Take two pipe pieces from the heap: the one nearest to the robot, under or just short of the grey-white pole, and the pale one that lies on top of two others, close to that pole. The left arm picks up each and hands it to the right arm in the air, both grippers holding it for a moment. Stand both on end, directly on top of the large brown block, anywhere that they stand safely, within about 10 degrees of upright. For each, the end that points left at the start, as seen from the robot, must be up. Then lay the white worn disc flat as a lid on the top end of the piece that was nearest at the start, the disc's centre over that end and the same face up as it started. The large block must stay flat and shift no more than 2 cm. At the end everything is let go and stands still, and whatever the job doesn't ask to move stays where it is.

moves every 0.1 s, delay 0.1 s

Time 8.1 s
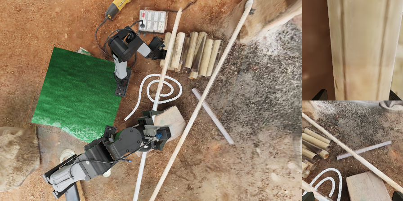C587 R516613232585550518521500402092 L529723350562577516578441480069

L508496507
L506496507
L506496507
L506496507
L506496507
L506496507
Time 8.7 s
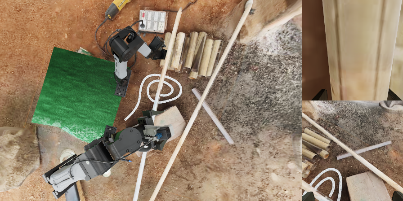C587 R516613232585550518521500402092 L530723351562576516578441480069

L505497505
L503498503
L502499502
hold
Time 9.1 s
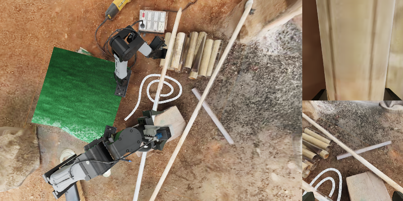C587 R516613232585550518521500402092 L531722352563576517578441480069

L501499501
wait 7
L501499501500500500460
L501499500500500500460
L501499500500500499460
L501499500500500499460
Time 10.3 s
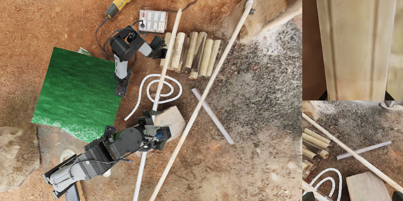C587 R516613232585550518521500402092 L531722352563576517578441480057

L501499500500500500460
L494490500
L487480501
L477467500
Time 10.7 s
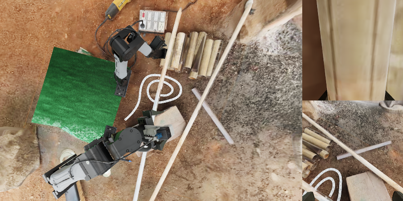C587 R516613232585550518521500402092 L530722352562577516579441480057

L473456503502500497490
L469443503505502495490
L467437500505504494490
L470434490509507491490
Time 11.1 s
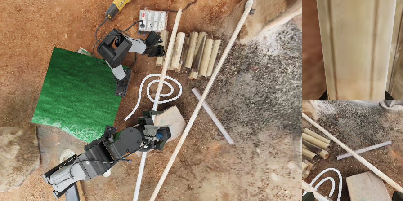C587 R516613232585550518521500402092 L520710352559579517581443484057

L477433481512510489490
L486437468515514486490
L490441461517515485490
L493445456517516485490
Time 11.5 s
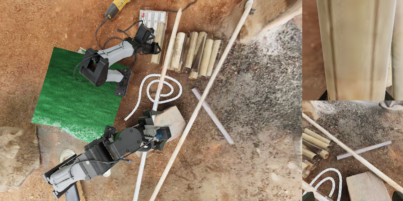C587 R516613232585550518521500402092 L512688346567571522574438473057

L495448453517516486490
L500451450518517485490
L500455449518517486490
L502462448517516487490
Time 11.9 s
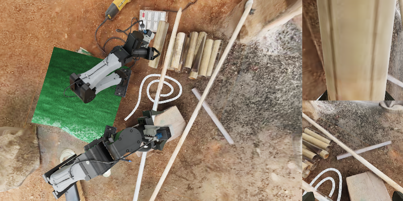C587 R516613232585550518521500402092 L510669330581554524558435451057

L502468449517514487490
L503477455516511489490
L503483463514507490490
L504487473512502491490
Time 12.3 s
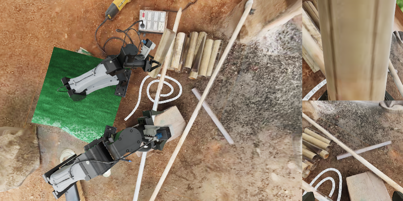C587 R516613232585550518521500402092 L512657310592536513534439428057

L504492475511501492490
L506492475512500491490
L506492477512499491490
L507494477512498491490
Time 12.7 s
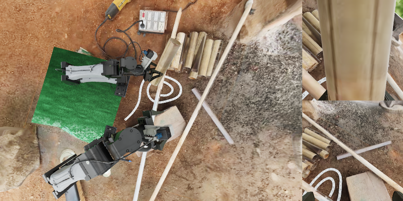C587 R516613232585550518521500402092 L515652295597525505519445418057

L508497478513498491490
L510501477514498492490
L511505476515498494490
L512506474516499494490
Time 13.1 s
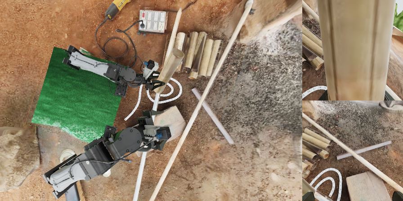C587 R516613232585550518521500402092 L518649282599512500506451413057

L512506473516500493490
L507508486514499497490
L506510484514500497490
L508505476514502494490
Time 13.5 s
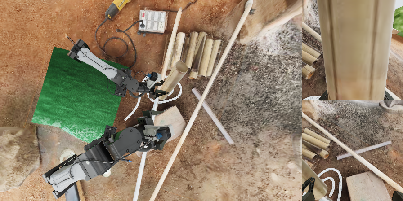C587 R516613232585550518521500402092 L523649271600506498500461408057

L510503466515505492490
L507509478514503497490
L507511478516503498490
L508502474514504494490
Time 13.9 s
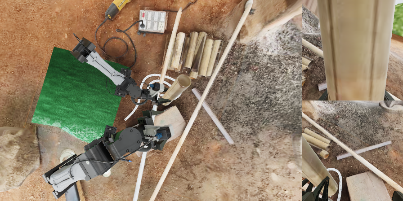C587 R516613232585550518521500402092 L527650261600499493493471405057

L511501464515506492490
L507501475513504495490
L507496475512504494490
L507486475509505491490
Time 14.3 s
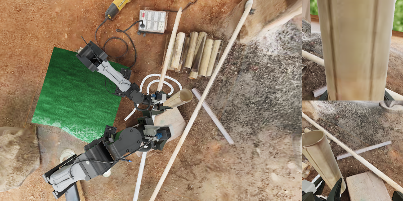C587 R516613232585550518521500402092 L530654251599496488487483402057

L509487472509506491490
L507490475509505493490
L505490478508505494490
L503488480506505494490
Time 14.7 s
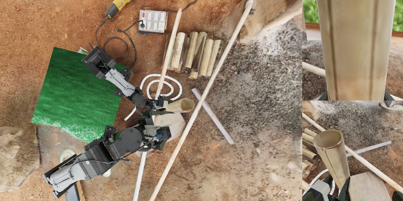C587 R516613232585550518521500402092 L533654244598491484484491402057

L503487483505505494490
L502488484504505494490
L502488485503505495490
L501489485503505495490
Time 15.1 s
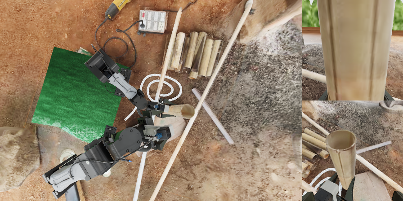C587 R516613232585550518521500402092 L534654240598490482481496402057

L501488485503505495490
L501489486503505495490
L500488489502504495490
L499488492501504496490
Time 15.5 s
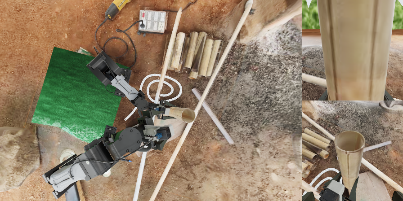C587 R516613232585550518521500402092 L535654238597489479479500402057

L498488493500503496490
L498488494500503496490
L498488494500503496490
L499489494500503497490
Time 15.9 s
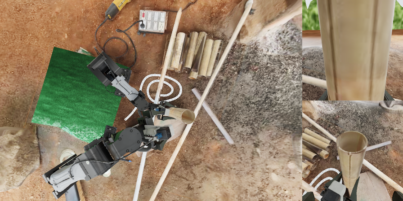C587 R516613232585550518521500402092 L535654237597488479479500402057

L499489494499503497490
L499489494499503497490
L499490495499503497490
L499490495500503497490
L498490495500503497490
L498490495499503497490
L499490495499503497490
L499490495499503497490
L499490495499503497490
R511507504 L499495497500502498490
R523514507500500501500 L500499500500500500490
R534522510500500503500
R538528511500499505500
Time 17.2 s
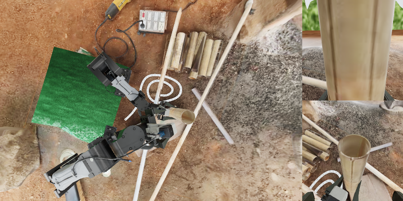C587 R520615234585549518521500402092 L535654237597488478478501402057

R538524509501499504500
R535517509502498501500
R534514508502498500500
R531513507
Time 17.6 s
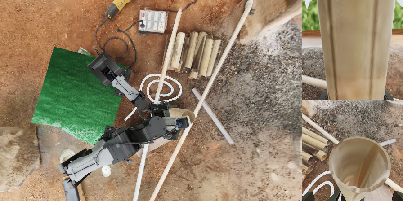C587 R532625238583554517520500402092 L535654237597489478478501402057

R529514506 L500498500
R519507503502498500460 L500498501
R510501500502498499460 L500498501
R505495499502498498460 L500498500
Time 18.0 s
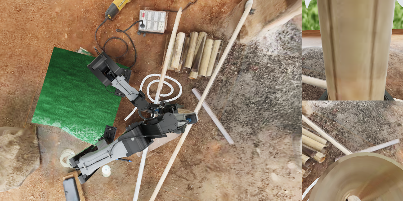C587 R539630240582555516520500402064 L535654237597489479479501402057

R502494501502498498460 L499498499
R503494501502498498460 L499498499
R503494501502498498460 L499498499
R503494501502498498490 L499498499
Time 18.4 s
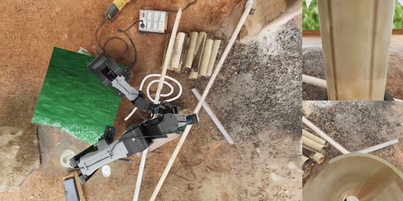C587 R540630240582555516519500402057 L535654237597489479479500402057

R503494501502498498490 L499498499
R503494501502498498490 L499498499
R502494501 L499498499
R502495500 L499499498499501499537
R502495499 L499499498499502500537
R501496499 L499500497500502500529
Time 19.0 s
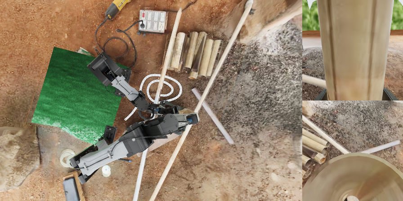C587 R540629240582554518521501402057 L535653238597488480480500402077

R500499497 L499503498
R500498497 L499502498
R500498496 L499502498
R501499496 L499503499
R501498496 L486501503
R500498496 L473500508
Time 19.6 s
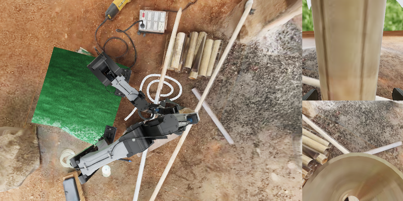C587 R540629241582553520522502403057 L535653237597487480479500402092

R503499487 L469498522499496504489
R505499477 L473502536499490508489
R505499475 L481503538497488508494
R495502469499502500490 L490502543494484509500
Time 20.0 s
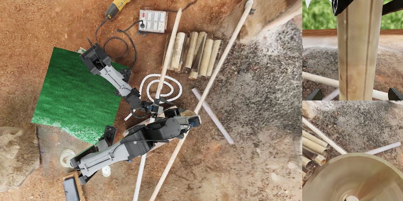C587 R542629237583553519521502402057 L526648241597489480480499402082

R484504465499503500490 L499505547493481513500
R482500471 L501504537493484510500
R477493469501503497490 L504490539488483506500
R474492466501504496490 L506490543489481508500
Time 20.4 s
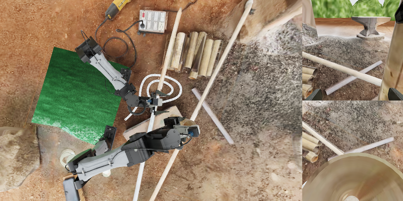C587 R541632228583554516518501402057 L524649250600502493493496400082

R475497470500504498490 L505492539490483506500
R475497468500504498490 L506489539488482505500
R474501466500504498490 L506493542489481507500
R477502469500504499490 L506495536490483506500
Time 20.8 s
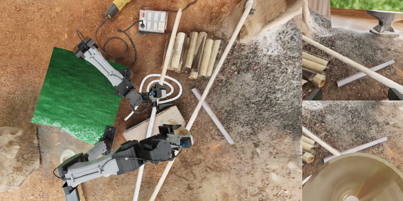C587 R535632219584552513515501401057 L526646261599512508509491401082

R476500469500504498490 L506494537488483505500
R475501468500504498490 L508498539489481507500
R477503472500503499490 L507499534490484505500
R477503471500504499490 L510501532490483505500
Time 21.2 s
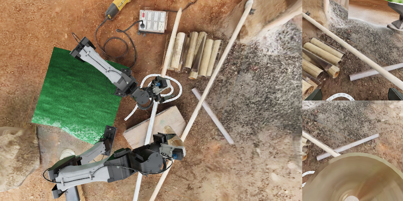C587 R529633208586551509509501400057 L529644272595522523526486405082

R475506469500504499490 L511507535491482508500
R478507474500503499490 L510508529492485507500
R481510479 L512509530491484507500
R483516484500501499490 L514512533490483509500
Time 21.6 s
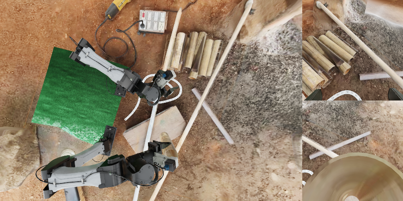C587 R524634199587550505505501400057 L533644281588532536543483411082

R486527488 L518515538490480511500
R489530494 L518517539489479511500
R492521498 L519519538488479511500
R492512498 L520521538488479510500
